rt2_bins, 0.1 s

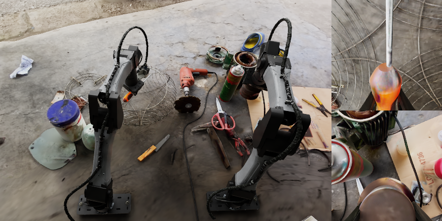R 431 -382 220, 45 -24 -86, -44 -90 2, 62. L 484 161 109, 12 4 -99, -62 -78 -10, 29. Camera -147 36 861, 57 -3 -82, -3 -100 2

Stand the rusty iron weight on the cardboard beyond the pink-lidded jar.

0 128 128 128 128 128 128 198 128 128 128 127 128 129 255
